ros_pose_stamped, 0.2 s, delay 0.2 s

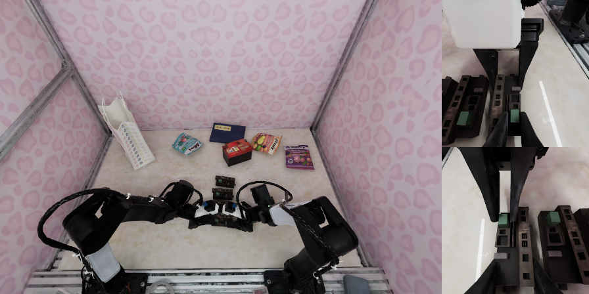R 216 -93 17, 6 78 -62, 100 -8 -1, 41. L 210 -28 41, -9 -84 -54, -99 10 2, 18. Camera -121 -61 880, 65 0 -76, -1 -100 -1
right_pose: {position: {x: 0.2158, y: -0.0929, z: 0.0172}, orientation: {x: -0.664, y: -0.607, z: -0.318, w: 0.300}}
right_gripper: {position: 0.0410}
left_pose: {position: {x: 0.2099, y: -0.0280, z: 0.0414}, orientation: {x: 0.593, y: -0.647, z: 0.314, w: 0.361}}
left_gripper: {position: 0.0176}

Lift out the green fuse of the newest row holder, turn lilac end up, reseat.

right_pose: {position: {x: 0.2074, y: -0.1059, z: -0.0030}, orientation: {x: -0.697, y: -0.601, z: -0.273, w: 0.280}}
right_gripper: {position: 0.0000}
left_pose: {position: {x: 0.2043, y: -0.0227, z: 0.0239}, orientation: {x: 0.609, y: -0.645, z: 0.298, w: 0.351}}
left_gripper: {position: 0.0035}
